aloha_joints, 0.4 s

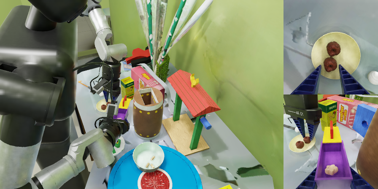R joints 14 -19 37 -115 126 -39 27, 200 90 81, 31 86 -40, 94 -35 -1, 52. L joints -50 81 -88 -124 -112 -48 -10, 162 257 35, -19 -17 -97, -64 77 -1, 37. Camera 169 -611 851, 14 73 -67, 98 -19 0
[-0.871, 1.422, -1.537, -2.166, -1.952, -0.830, -0.178, 0.35, 0.249, -0.325, 0.649, -2.008, 2.208, -0.683, 0.472, 0.50]

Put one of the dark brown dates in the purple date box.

[-0.858, 1.397, -1.544, -2.152, -1.981, -0.829, -0.206, 0.16, 0.249, -0.325, 0.649, -2.008, 2.208, -0.683, 0.472, 0.10]
